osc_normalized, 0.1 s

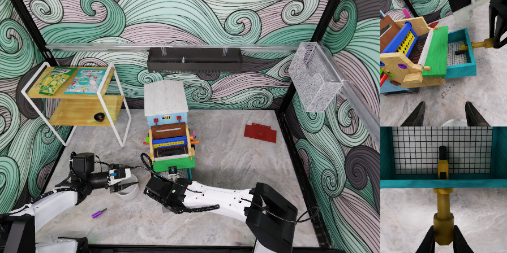R 191 -11 90, 39 7 -92, 17 -99 0, 22. L 265 152 133, 36 -85 -38, -90 -20 -40, 51. Camera -124 -68 885, 65 1 -76, 1 -100 0

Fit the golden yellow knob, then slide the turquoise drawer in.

[0.010, 0.002, 0.009, -0.001, 0.009, 0.002, 0.99, 0.000, 0.000, 0.000, 0.000, 0.000, 0.000, -0.11]
